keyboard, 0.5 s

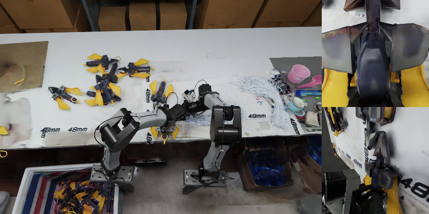R 99 892 475, -80 60 5, 60 80 3, 0. L 37 952 406, 0 97 23, 100 1 -3, 33. Camera 969, 1 87 49, 100 -1 0

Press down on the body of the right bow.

R> a16 f24 s1 L> x33
